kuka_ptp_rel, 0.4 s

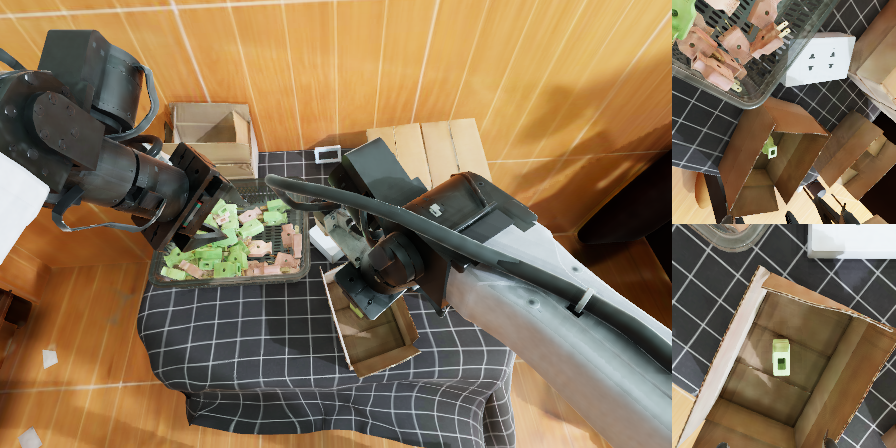R joints 34 94 82 -62 -3 -8, 292 -21 169, 21 20 -96, 69 -73 -1, 38. L joints -3 94 99 -77 23 -53, 342 149 255, 26 -40 -88, 66 -59 47, 44. Camera 112 -3 628, 51 5 -86, 2 -100 -4

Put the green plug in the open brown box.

END
